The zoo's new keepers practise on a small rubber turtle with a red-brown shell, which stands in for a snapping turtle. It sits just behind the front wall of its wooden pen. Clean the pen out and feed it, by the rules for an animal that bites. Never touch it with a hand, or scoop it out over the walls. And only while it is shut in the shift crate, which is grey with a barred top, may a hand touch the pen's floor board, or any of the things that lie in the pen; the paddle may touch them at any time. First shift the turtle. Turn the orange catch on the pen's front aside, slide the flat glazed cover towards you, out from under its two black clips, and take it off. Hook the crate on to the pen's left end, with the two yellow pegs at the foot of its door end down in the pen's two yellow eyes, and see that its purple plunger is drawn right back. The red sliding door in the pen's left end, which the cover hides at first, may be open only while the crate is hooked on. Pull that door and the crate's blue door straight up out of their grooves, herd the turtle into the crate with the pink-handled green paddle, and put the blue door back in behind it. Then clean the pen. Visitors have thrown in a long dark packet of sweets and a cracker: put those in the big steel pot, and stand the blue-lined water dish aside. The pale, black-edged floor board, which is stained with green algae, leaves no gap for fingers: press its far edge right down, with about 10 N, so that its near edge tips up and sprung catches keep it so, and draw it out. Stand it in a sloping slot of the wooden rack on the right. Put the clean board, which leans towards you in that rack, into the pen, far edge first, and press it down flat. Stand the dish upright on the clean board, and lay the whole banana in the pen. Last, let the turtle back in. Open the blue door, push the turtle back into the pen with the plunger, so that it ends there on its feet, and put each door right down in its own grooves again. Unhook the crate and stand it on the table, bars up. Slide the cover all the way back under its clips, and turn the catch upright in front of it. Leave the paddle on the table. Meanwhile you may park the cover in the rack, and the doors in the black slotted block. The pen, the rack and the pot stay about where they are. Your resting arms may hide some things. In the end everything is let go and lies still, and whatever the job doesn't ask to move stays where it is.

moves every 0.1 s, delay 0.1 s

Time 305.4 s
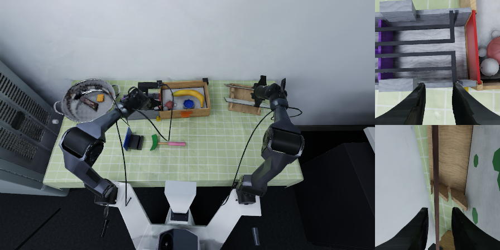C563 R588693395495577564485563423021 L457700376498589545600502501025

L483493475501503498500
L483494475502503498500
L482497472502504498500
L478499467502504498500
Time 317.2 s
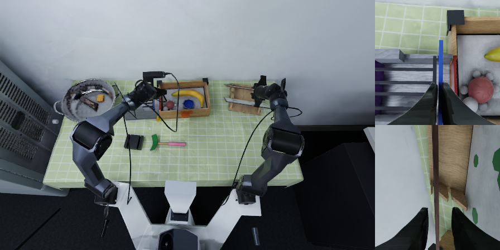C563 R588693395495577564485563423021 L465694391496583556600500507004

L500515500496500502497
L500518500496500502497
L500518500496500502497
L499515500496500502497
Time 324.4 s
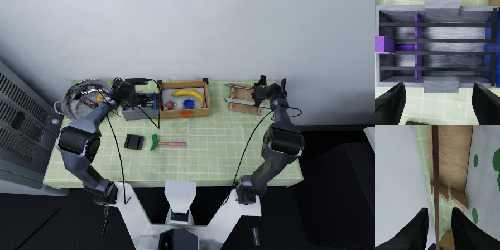C563 R588693395495577564485563423021 L445701378498595532600500507063

L502516504
L502515505
L502515504
L502515504
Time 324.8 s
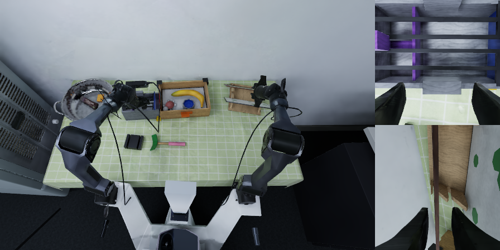C563 R588693395495577564485563423021 L446704378499594533600499507063

L501512503
L501512504
L501512504
L501513504
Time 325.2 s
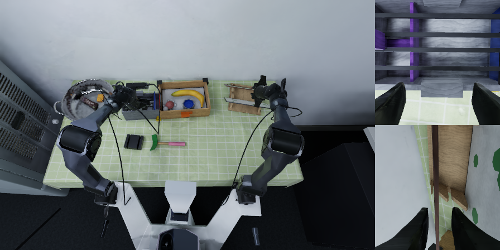C563 R588693395495577564485563423021 L446707378499594533600499507063

L501511503
L501508503
L501506504
L501506504
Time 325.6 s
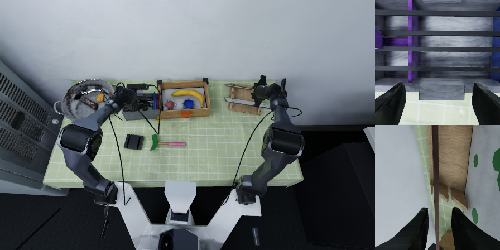C563 R588693395495577564485563423021 L446708378499594533600498507063

L501506504
L501505504
L500504503
L500502502
hold
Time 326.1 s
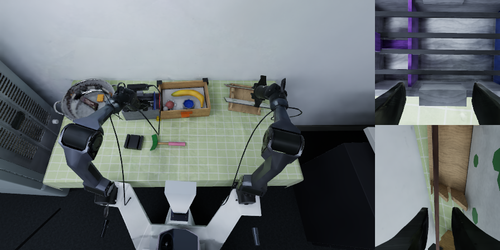C563 R588693395495577564485563423021 L446709379498594533600499507063

hold
hold
hold
L501500500500500500460
L501500500500500500460
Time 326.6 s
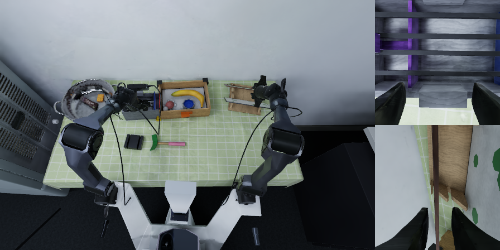C563 R588693395495577564485563423021 L446709379498594533600499507050

L501500500500500500470
L500500499500500500481
L499500499500500500480
L499500500500500500480
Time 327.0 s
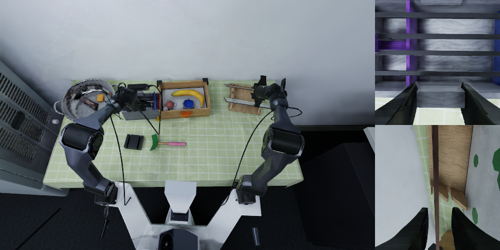C563 R588693395495577564485563423021 L446709379498594533600499507040

L499491500
L500481499
L500473499
L500466500
L500471501
L500477500
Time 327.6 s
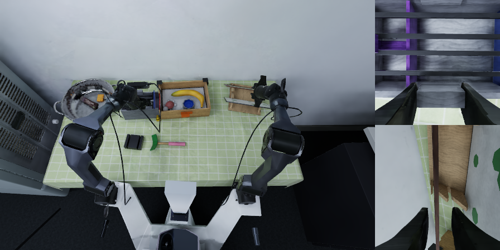C563 R588693395495577564485563423021 L446705379497595531600501508040

L501483501503501499490
L501484501503501499490
L501484501503501499490
L501484501503501499490
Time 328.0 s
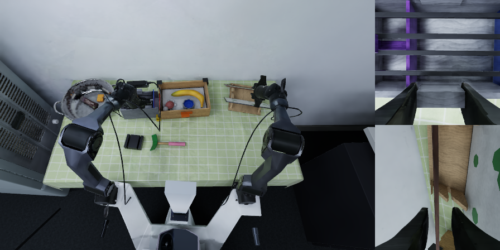C563 R588693395495577564485563423021 L446704379497595531600501508040

L501487501503501499490
L502491504503500498490
L502495504503500498490
L501497504
